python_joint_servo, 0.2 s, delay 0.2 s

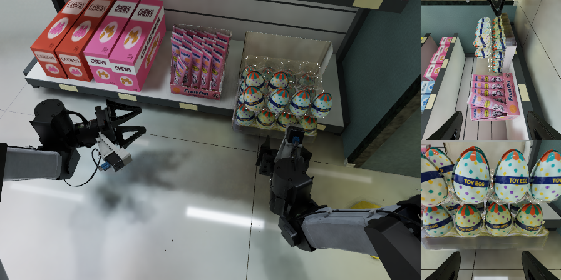R joints 26 94 25 56 37 8, 392 -232 59, 96 -20 -18, -20 -98 0, 70. L joints -4 118 57 57 67 94, 440 122 84, 32 -95 -3, -1 3 -100, 76. Camera 9 -17 641, 56 -5 -83, -3 -100 4
right.servo_j([0.451, 1.642, 0.442, 0.973, 0.645, 0.141])
right.gripper.move(0.070)
left.servo_j([-0.073, 2.064, 0.988, 1.001, 1.175, 1.640])
left.gripper.move(0.076)

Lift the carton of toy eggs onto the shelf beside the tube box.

right.servo_j([0.485, 1.809, 0.440, 1.152, 0.680, 0.134])
right.gripper.move(0.071)
left.servo_j([-0.070, 2.060, 0.986, 0.986, 1.180, 1.647])
